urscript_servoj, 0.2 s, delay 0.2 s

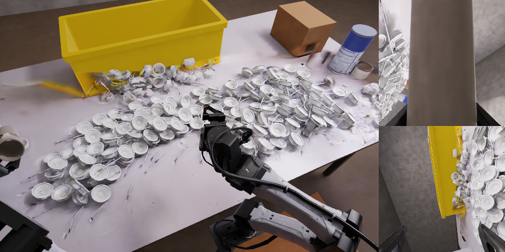R joints 27 43 41 -12 38 104, 292 -196 314, 96 -19 -19, -17 12 -98, 92. L joints 38 117 87 5 70 -101, 492 417 250, 83 -54 -14, 39 39 83, 70. Camera -107 31 874, 56 -24 -79, -39 -92 0
servoj([0.4754, 0.7517, 0.7128, -0.2129, 0.6605, 1.8130]) # right
rq_move(0) # right
servoj([0.6711, 2.0345, 1.5261, 0.0949, 1.2219, -1.7589]) # left
rq_move(60) # left

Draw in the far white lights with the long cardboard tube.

servoj([0.6685, 2.0353, 1.5265, 0.1002, 1.2149, -1.7638]) # left
rq_move(176) # left
